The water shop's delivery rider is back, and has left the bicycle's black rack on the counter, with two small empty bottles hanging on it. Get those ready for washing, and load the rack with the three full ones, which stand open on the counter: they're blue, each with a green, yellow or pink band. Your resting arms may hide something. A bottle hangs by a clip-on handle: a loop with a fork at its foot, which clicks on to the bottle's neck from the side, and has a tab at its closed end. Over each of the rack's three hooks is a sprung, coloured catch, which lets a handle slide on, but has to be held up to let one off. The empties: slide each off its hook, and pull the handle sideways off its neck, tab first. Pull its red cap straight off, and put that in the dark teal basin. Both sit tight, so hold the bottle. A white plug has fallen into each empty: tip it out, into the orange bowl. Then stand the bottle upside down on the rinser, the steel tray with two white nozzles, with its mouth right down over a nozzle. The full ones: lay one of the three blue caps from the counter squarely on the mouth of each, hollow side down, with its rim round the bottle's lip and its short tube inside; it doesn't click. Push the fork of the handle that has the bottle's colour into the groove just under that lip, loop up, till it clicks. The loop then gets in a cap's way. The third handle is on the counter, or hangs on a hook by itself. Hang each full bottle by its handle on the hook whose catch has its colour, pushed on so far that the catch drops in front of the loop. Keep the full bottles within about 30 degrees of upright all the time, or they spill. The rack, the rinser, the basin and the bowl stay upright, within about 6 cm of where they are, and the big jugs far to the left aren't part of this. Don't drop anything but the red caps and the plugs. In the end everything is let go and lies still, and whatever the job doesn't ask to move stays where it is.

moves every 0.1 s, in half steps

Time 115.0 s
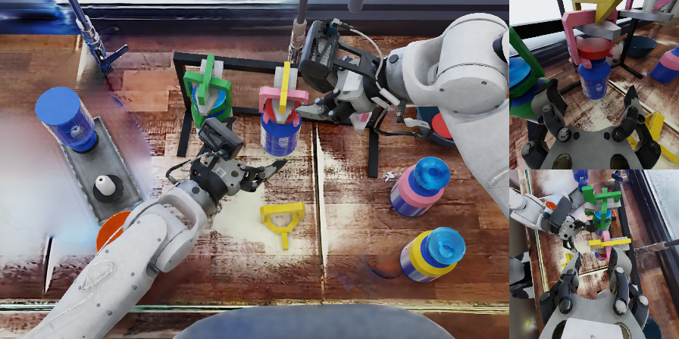C569 R522662344425563520525499597050e602651267 L508698345565514575575500434108e418685234

L498516496
L498516496
L498516496
L498516496
L498514496
L500510498
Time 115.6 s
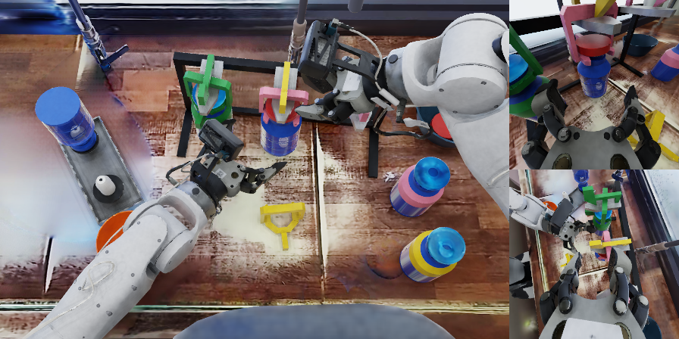C569 R521662344425563520525499597050e602651267 L508699344565515575575500434108e418685234

L500506498
hold
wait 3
R484512505498498498500 L515506517502502498500
R468526508 L528512534
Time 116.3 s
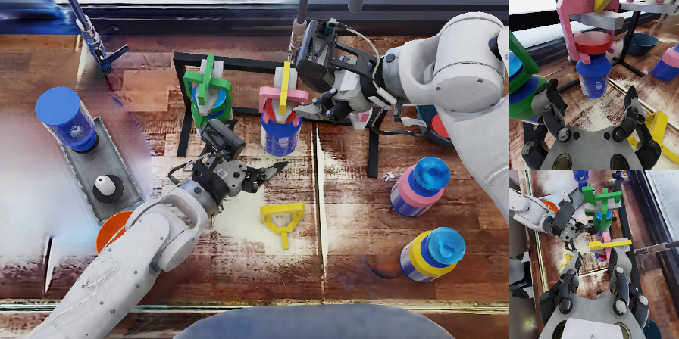C569 R520663345425563520525499597050e601651267 L509701346565515574575500434108e420685236

R460534509 L541512549
R460534507 L548508555502500498500
R472528504 L541502545
R482518501e498496502 L530502532
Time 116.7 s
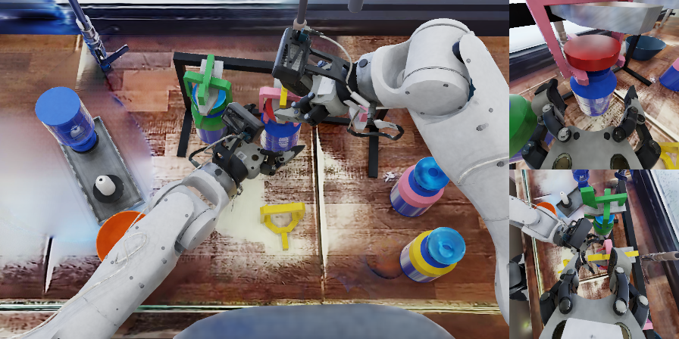C569 R513668346425563519524499597050e597652269 L517703355566514574575499434108e429685243

R494508502e506492500 L517500521
R502504502 L511498511
R504502502500502500474 L504498506500500500466
R502502502500502500474 L504498502500500500466
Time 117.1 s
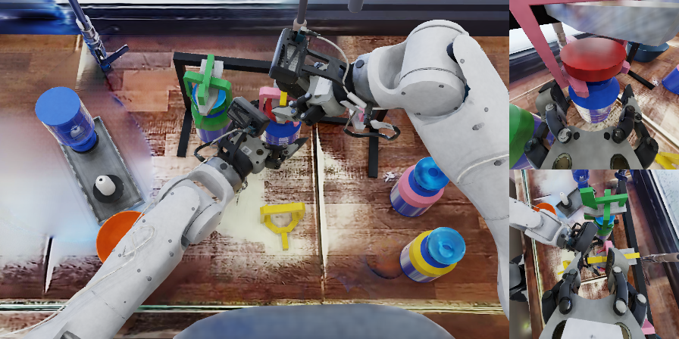C569 R513669346425563519524500597035e597651269 L519703357566514574575499434091e432684245

R502502500500500500483 L502498502502500500476
R500504498500500500495 L502498502502500500492
R500504498500500500495 L502498500500500500492
R502504498500500500495 L502498500500500500492
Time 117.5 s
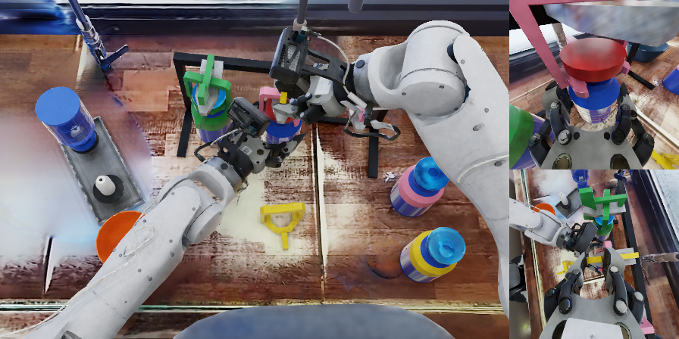C569 R513669347425563520525499597029e597651269 L519703357565514574575499434082e432684245

R502494504500500500505
R503486508
R503472518
R504464526 L500496502
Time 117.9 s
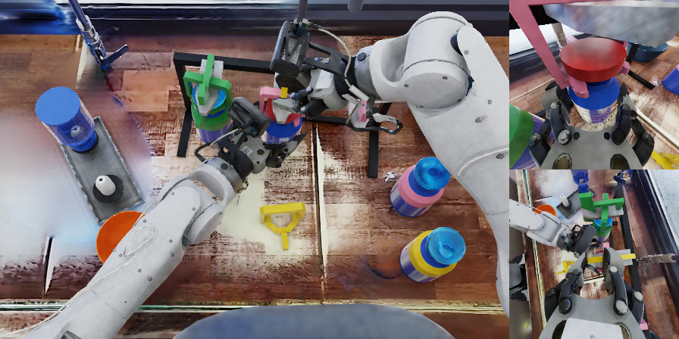C569 R513666347425563519524500597027e596649270 L519703357566514574575499434082e432684245

R503472522 L500494494
R503482516 L499492488
R503490508 L495492460
R504494506e506484502 L492492438
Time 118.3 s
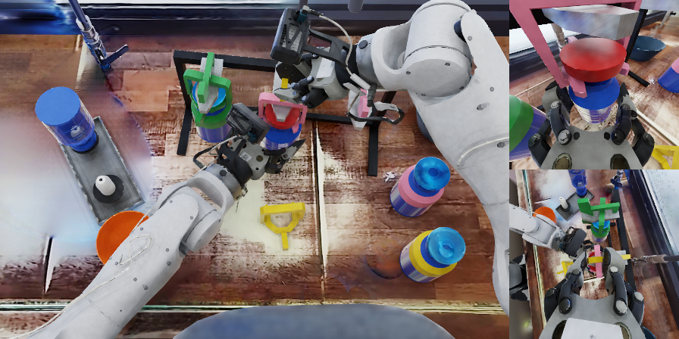C569 R513663350425563519524500597028e594647271 L519702354565514575575499434082e430685243

R504494504e508484501 L497496450
R504494504 L497494450
R502496504 L492490438502502502490
R502496504 L495494452
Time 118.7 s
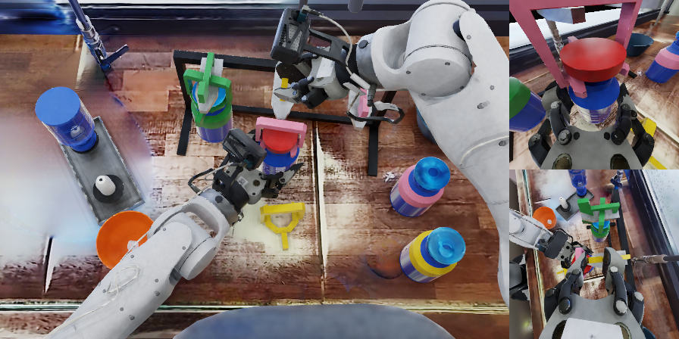C569 R513663350425563519524500597028e595646271 L517702341566514574575500433082e423687235

R502508494 L490488467506508504490e480502475
R501522484 L484478469513514507490e471496480
R501530478 L474468476519520513490
R501532480 L473462484521524515490
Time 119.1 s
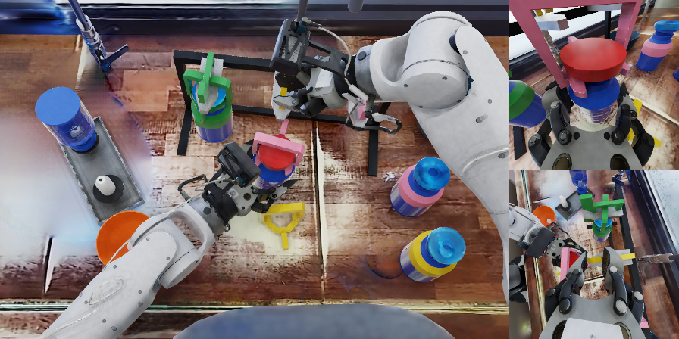C569 R513666348425563520525499597027e597648270 L514699334574514566565511425082e416685232

R501522486498500498523 L471456492523526516490
R501516492498498498523 L473456492525528516490
R506502496498500498516 L474454494525526516490
R512490497 L474450496525526516490
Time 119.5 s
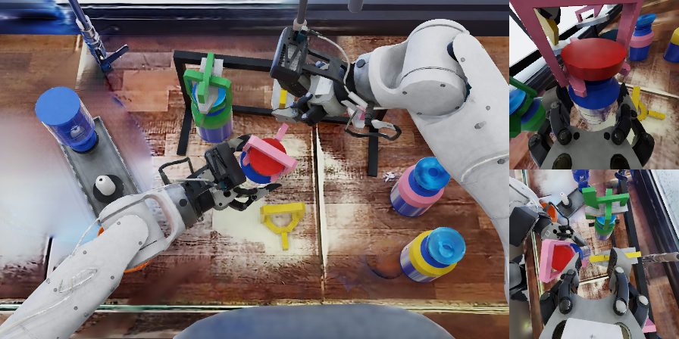C569 R513668346425563519524500597049e598649269 L510693332583514555550528418083e409679235

R529468486506498502500 L474460494523526518490
R543452477510494503500 L474462496523526516490
R535466484508496501500 L482472499515516509490
R518490477516492503500 L484476499515516511490
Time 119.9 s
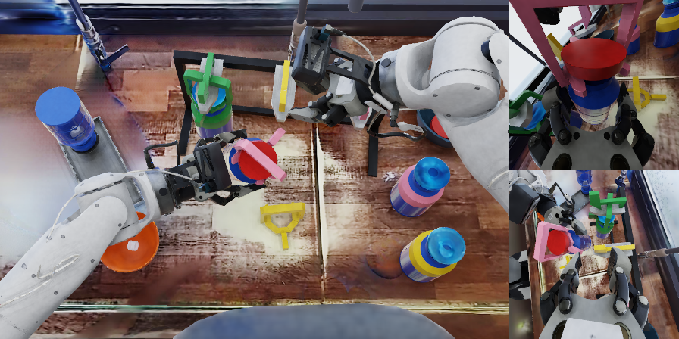C569 R519662343424562520522496598049e604648266 L506688330589516542532543416083e404672239

R505502460526484504500 L485474491519524515490
R507512449530482506500 L482466497523526516490
R505514448531482508500 L484468497523526516490
R504516446531480508500 L488474495523526516490
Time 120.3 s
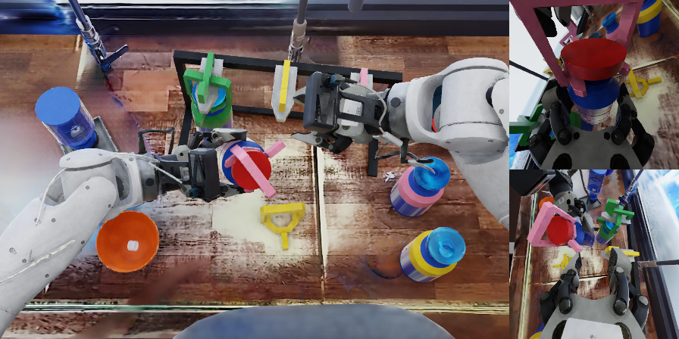C569 R518662333418552522508473596049e612655258 L503684327594523525507559420083e402665244

R504518446532480506500 L492476497523526516490
R505516450532482506500e535526452 L496478496523526518490
R503514450531482508500e533520454 L498478496523526518490
R507516453530480506500 L500480496523528516490
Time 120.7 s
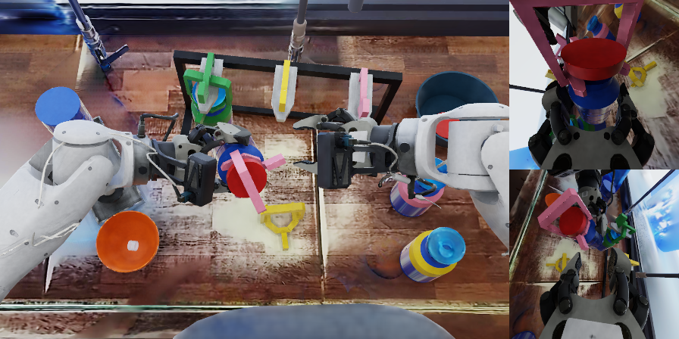C569 R518664324412542521497451587049e618660249 L502681325594533511484570431083e402659250

R505514458530480506500 L502482496521528517490
R504508476516490505500e520498477 L502486500513516509490
R505506478516490505505e525486480 L502484500515516509490e504462524
R509504479524486502505 L502488496517520513490e504456528
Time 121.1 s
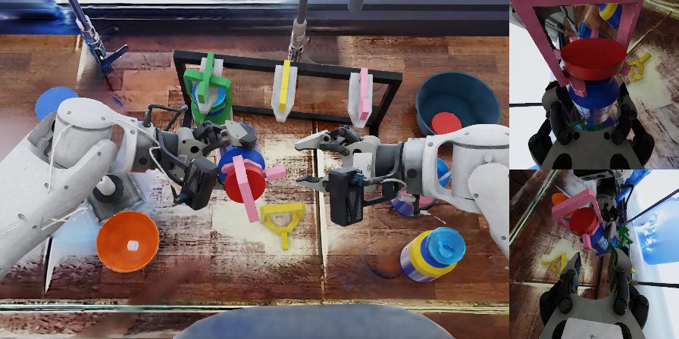C569 R519665318408535518491437577052e622662244 L502680324591541501468575442083e403652255

R505506484518490503500 L500486500515516511490
R505502488518490505500 L500488502511510507490
R505500486522488505500e521472491 L500492500508510505490
R507500487520488503500e524464492 L502488500508510503490
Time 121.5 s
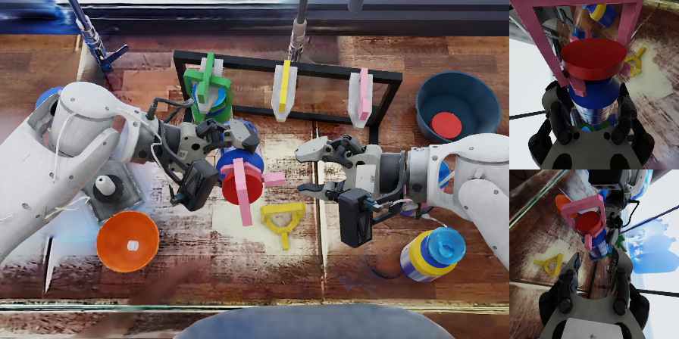C569 R519665315405529514487426566053e624661242 L502679323589546497458576451083e404648258

R511504489520488501500 L502490502504504502490
R510498493524486504500 L502492502
R510500495520488505500 L502494502
R508500497516492503500 L502494500
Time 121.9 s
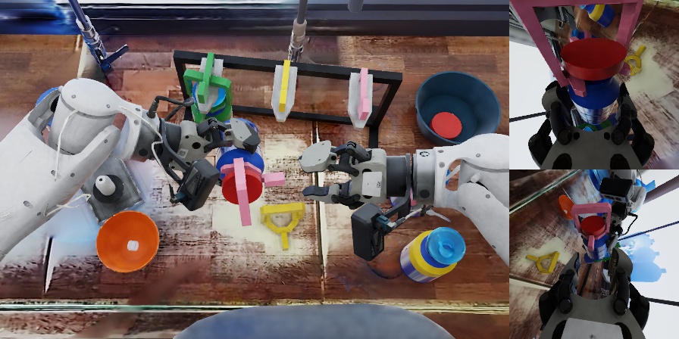C569 R520664313404525509484416552053e626658241 L502679323588547496457576452082e404647259

R508498497516492503500 L502494500
R504500500508496501500e506488502 L502494500e496488502
R504502504e504488502 L502494500e496488502
R502502502 L500494502
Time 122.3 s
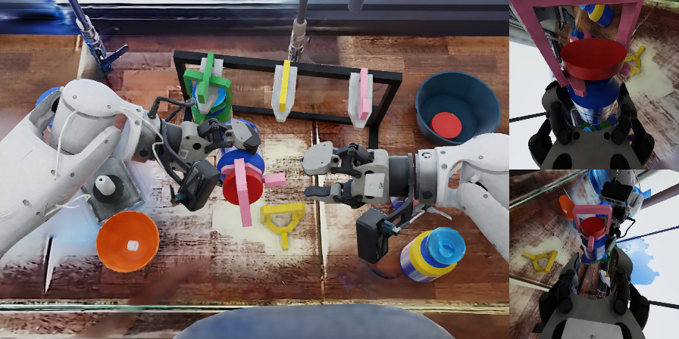C569 R521664312403523508483414548053e626657241 L502679323588547496457576451082e404646259

L500492502
L500492502
L500492502
L500492502
L500492502
L500494502
L500496502
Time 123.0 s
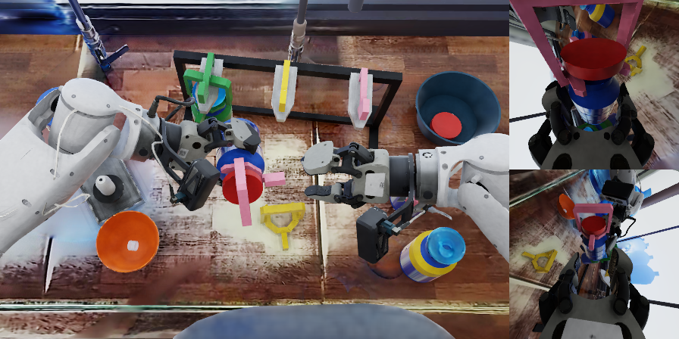C569 R521664312403523508483414548053e627656241 L502678323588547496457577452082e404646259

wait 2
R480510499502502506500
R462520501503504512500
R444526496499502510500
R436520498498500506500
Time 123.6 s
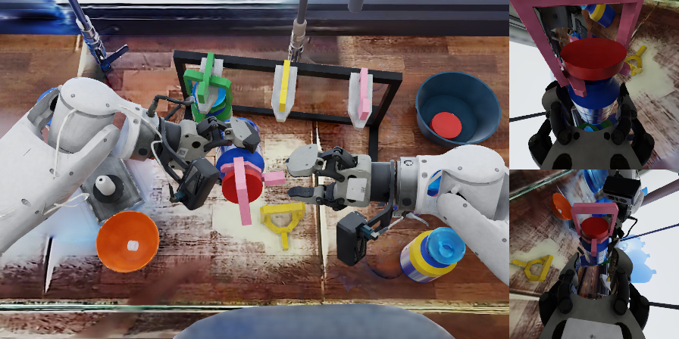C569 R514668313402518512490412547053e624660242 L502678324588547496458577452082e404645259

R450508499
R468504500
R488504503500500500460
R494502502500500500460
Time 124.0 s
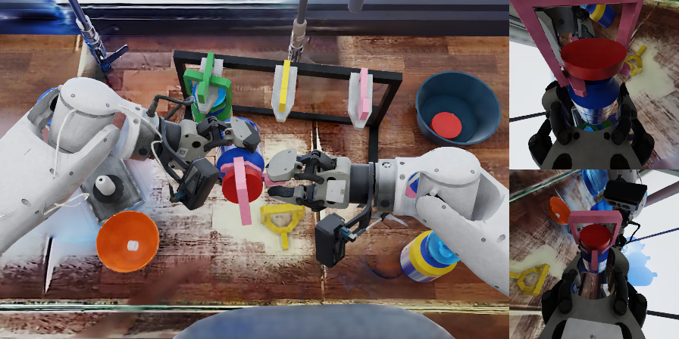C569 R508668313402517511490412547032e621663245 L502678324588547496458577452082e404645259

R500500502500500500460
R500500502500500500477
R500500502500500500490
R500500502500500500490
R500500502500500500490
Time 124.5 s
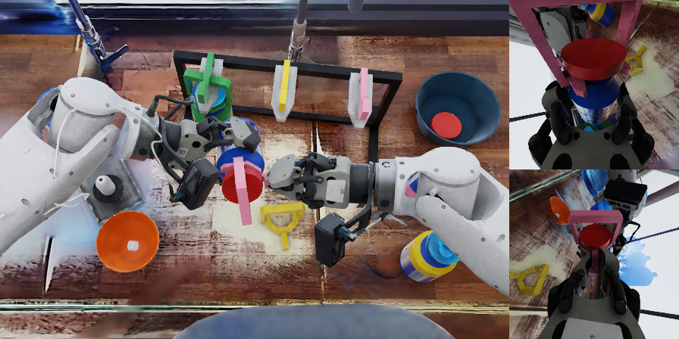C569 R508668313402517511490412547010e621663245 L502678324588547496458577452082e404645259

L500500498500500500533
L500500498500500500533
L500502500500500500525
R498496500 L498506500500500502507
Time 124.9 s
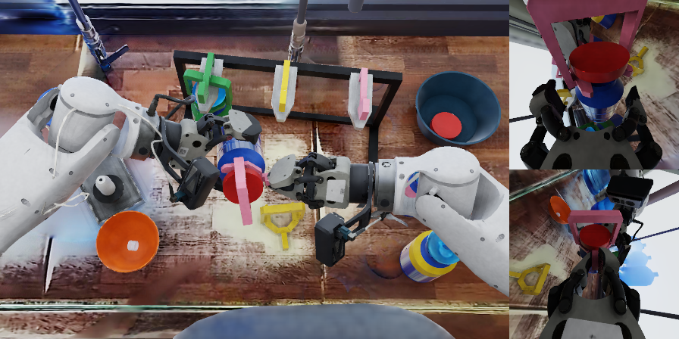C569 R508669313402517511490412547010e621663245 L502677323589546496458577452114e404645259

R498496500 L498508500
R500496500 L498508500
L498510498
L490506499
L482502499
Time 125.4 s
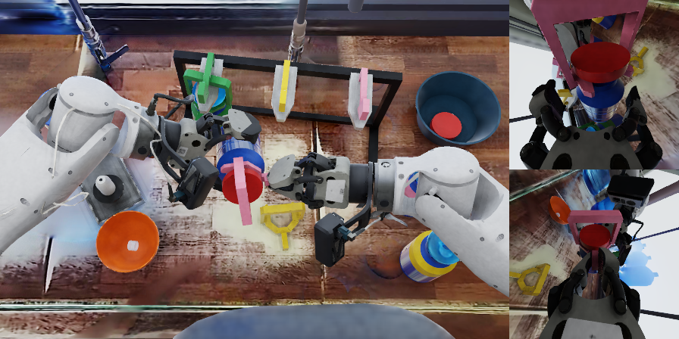C569 R508669313402517511490412547010e621663245 L502676323589545496458578453114e404645259

R500494502490506505490 L456490501502500502500
R502492502480510507490 L438482502504502502500
R502494498480510505490 L438484504
R504494500476512508490 L448492499512504503500
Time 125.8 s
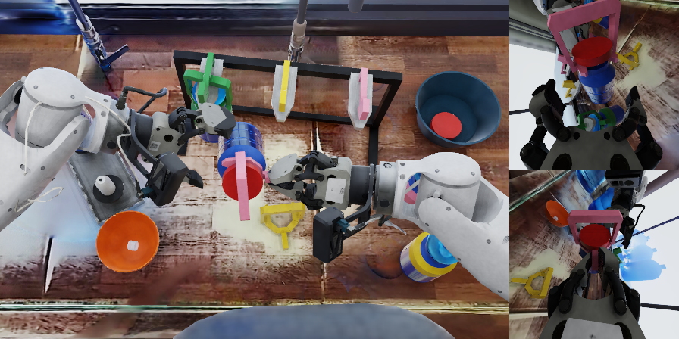C569 R508668314402515516497419558010e621664243 L492671323589545496458580457114e399642256

R504492500471516510490 L451500491520508503500
R502494500467518510490 L459508485526512502500
R500494498467516512490 L469516482530514504500
R498494500469516512490 L474522478532516504500
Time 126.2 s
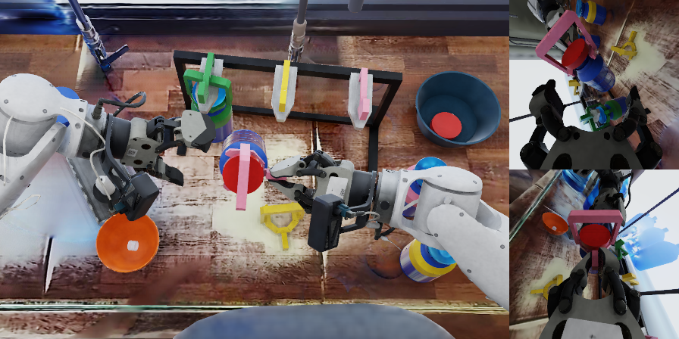C569 R509667315404512524510433573010e622666240 L486671321589546497455586475114e395640252

R496494500469518510490 L472522478532516504500
R492494499467518512490 L471522480532516502500
R490494499467516512490 L471520480532516502500
R488498499467516510490 L469522482530514502500
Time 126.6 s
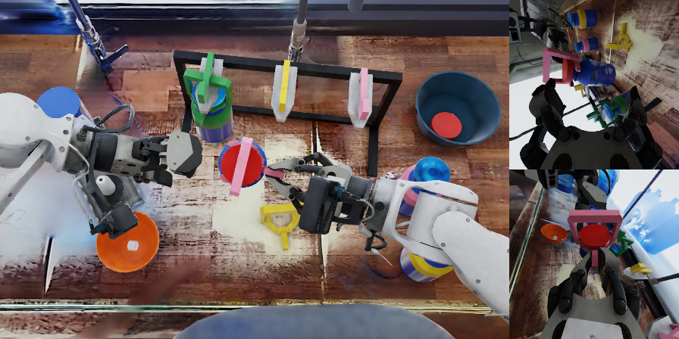C569 R508667316407512534525454585010e622668238 L481673317588547498453588504114e391640248

R484494499469516512490e487524493 L469520482532514502500
R482494497469516512490e484526495 L469520484532516504500
R480494497467516514490 L469518486532516504500
R480494497467516514490 L471518490532514502500
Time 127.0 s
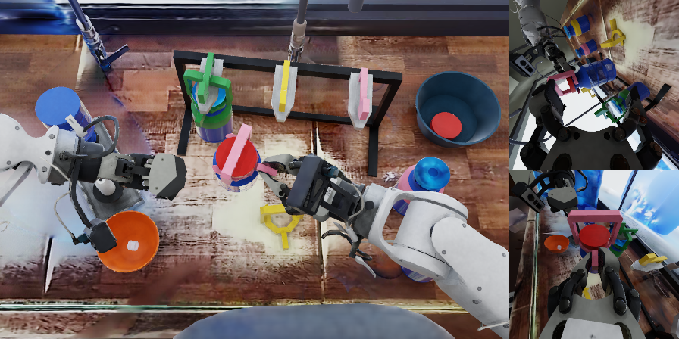C569 R505667317412514545542481589010e619672237 L475675314588548499456583535114e388639243

R480494497469516512490 L473518492532514502500
R480494497469514512490 L476516496530516502500
R478492497469514514490 L478514497532516502500
R478494499469516512490 L480514501532514502500
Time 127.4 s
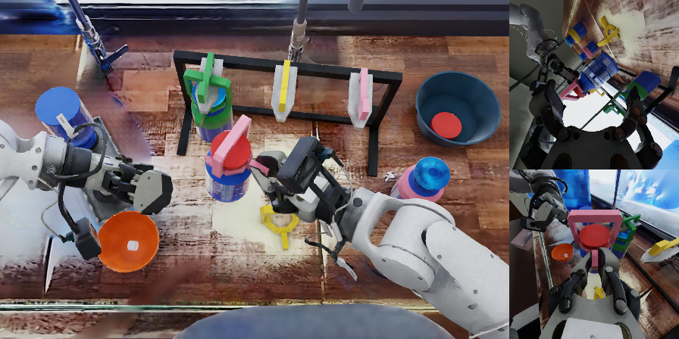C569 R503667318416518551553503585010e616675238 L471676313588548500461573556114e387639240

R478492497469516512490 L482512501532514502500
R478490495469514514490 L486510503532514502500
R478490497469514514490 L486512505532514502500
R478492499469516512490 L486512505530514500500
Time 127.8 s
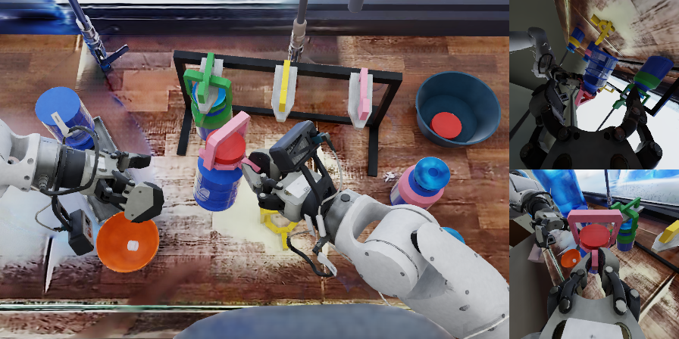C569 R500668319422526558563530572010e609679241 L469677314588548501470553579114e386640239

R478490497469516514490e453526513 L486510505528512500500
R478488497469516514490e451524513 L490510503514506501500
R478490497471514514490 L494508500
R482490497483508509490 L496508500
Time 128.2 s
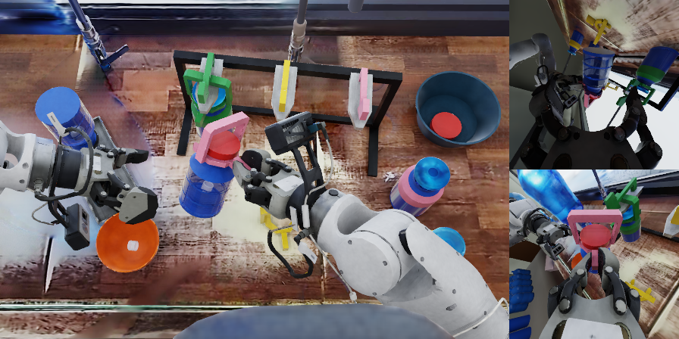C569 R496667319427533560568549555010e601683244 L467677315588547502473546585114e386641238

R486488501484508507490 L498506500
R488494503478510507490 L500506500e502514498
R486490501483508509490 L500506498e502514498
R486490501485508509490 L500508500
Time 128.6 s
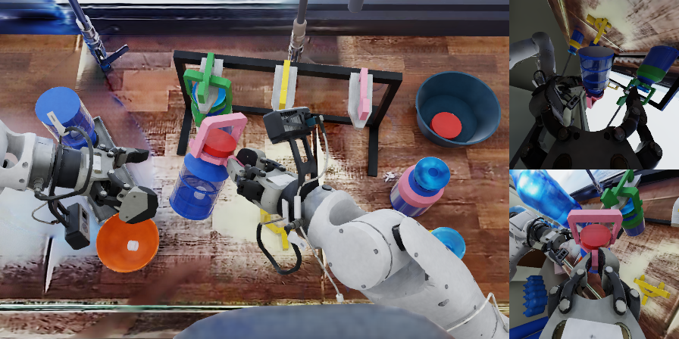C569 R495667319430538560569559542010e596684246 L468677315588547502474546585114e386642238

R488494503484508507490 L498508498
R490494501492504505490 L498508500
R494492500e486506499 L498508500
R498494500 L498508500
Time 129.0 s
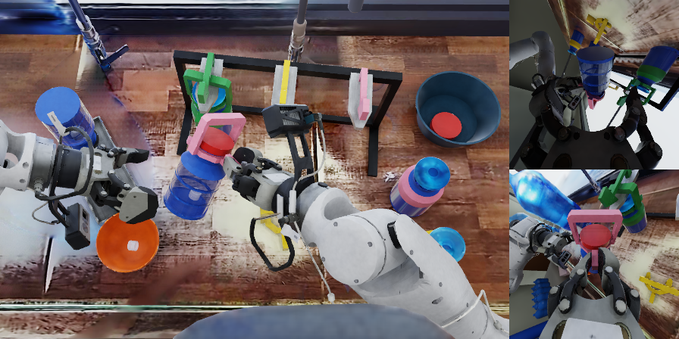C569 R494667319431540561569563537010e593685247 L468677315588547502474546585114e386642238

R498496498 L498508498
L498508498
R498496498 L498506498
R498496500 L498506500
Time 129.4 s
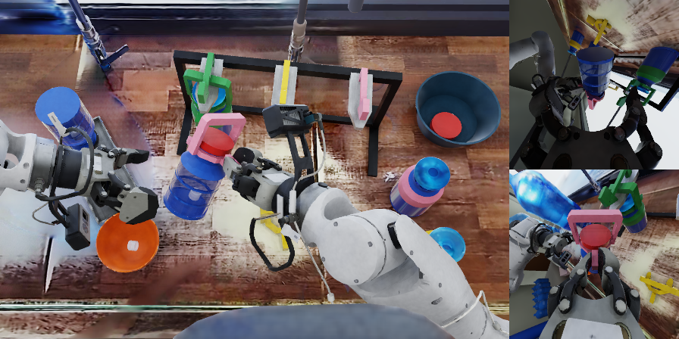C569 R494667319431540561568563537010e592685247 L468677314588547502474546585114e386642238

R498496500 L498506500
L498504500
L498504500
L498504500
L498504500
L500504500
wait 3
L516512499
L532518498500498502500
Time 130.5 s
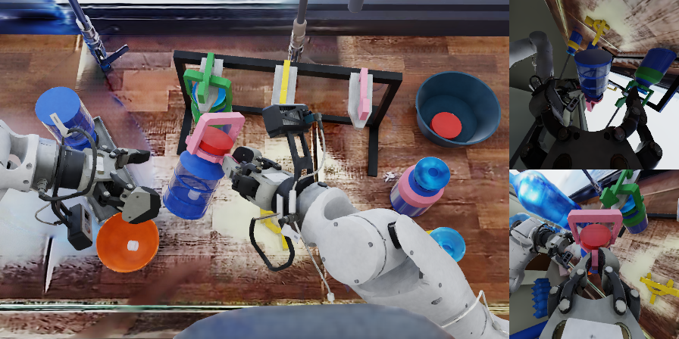C569 R493666319431539560568563538010e592685247 L469679315588548503472546584114e387643239

L552528495
L562532496
L544524495498502502500
L538520495
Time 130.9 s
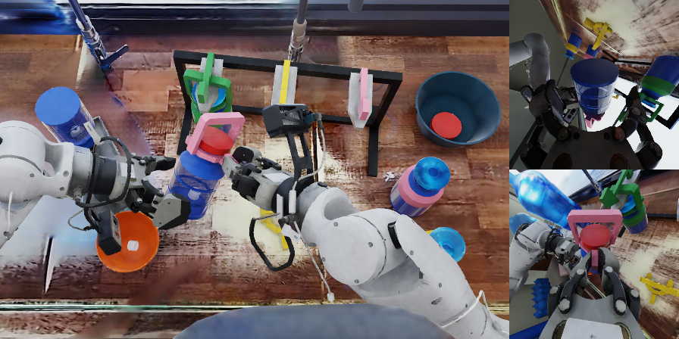C569 R493666319431539560568563538010e592685247 L478684314587549503472546584114e389646241

Re487510493 L542522501
Re485512493 L540518497
L524512496
L510506499500500498462
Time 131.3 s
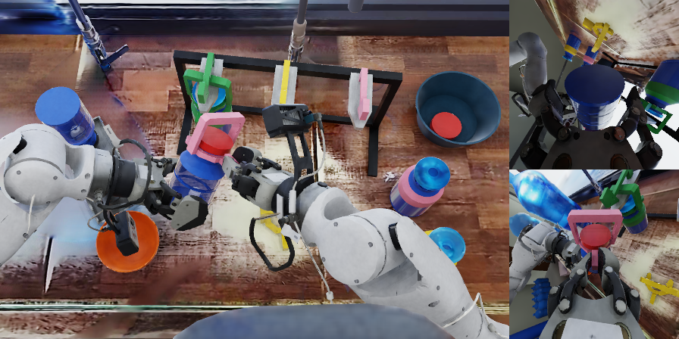C569 R493666319431539560568563538010e590687246 L484687315587549503471546584109e391648243

L506502498500500498462
L502502498500500500472
L500500500500500500491
L500500500500502500491
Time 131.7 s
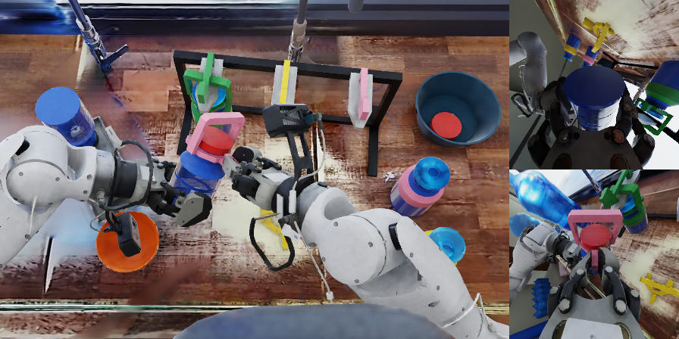C569 R493666319431539560568563538010e590687246 L484688315587549503471546584085e391649244

L500500500500502500491
R505498492
R511496485
R528490464
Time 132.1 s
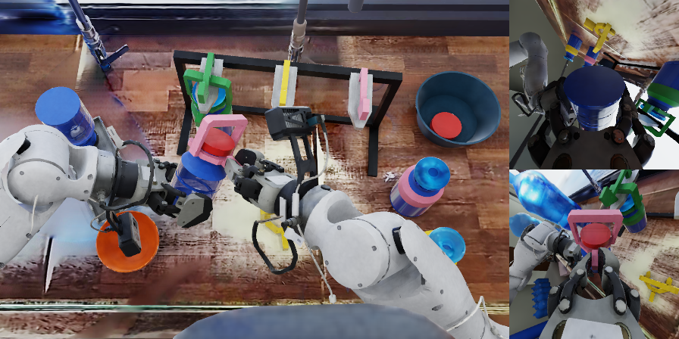C569 R495666317431539561568563537010e592687244 L485688314587549502473546585085e392649244

R541486447
R530490462e512512471 L496498502
R528514472502502494490e510516465 L492488497
R532530468501504492490 L484478495
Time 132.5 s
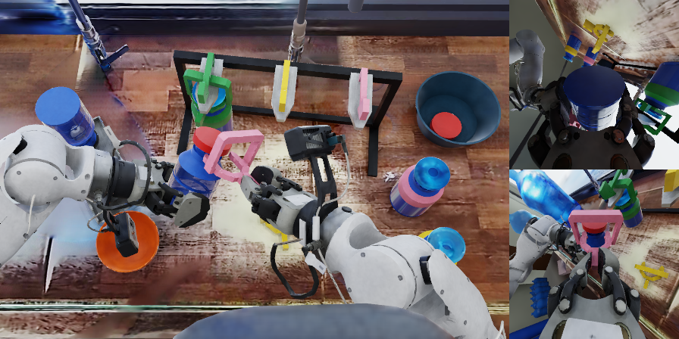C569 R501665310432539562569561538010e595689239 L483688314587550502471546584085e391648243

R521556479503506486490 L478472495502492500490
R504574498505508484490 L476470498504486500490e472470468
R492582503503506482490e490518473 L476474496504484500490e472470466
R490584505503506482490e482520475 L480484497504482500490
